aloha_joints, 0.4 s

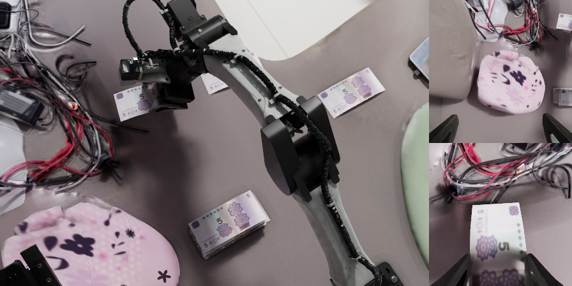R joints 3 144 128 -58 -38 -64, 537 -63 65, 19 63 -76, 96 -29 0, 63. L joints 13 78 99 -83 7 10, 283 245 305, 48 -2 -88, 1 -100 2, 94. Camera 113 32 950, 29 -17 -94, -50 -87 0
[0.227, 1.364, 1.720, -1.445, 0.121, 0.183, 1.00, 0.060, 2.518, 2.242, -1.008, -0.664, -1.119, 0.67]

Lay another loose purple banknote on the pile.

[0.227, 1.364, 1.720, -1.445, 0.121, 0.183, 1.00, 0.061, 1.979, 1.585, -0.935, -0.657, -1.224, 0.62]
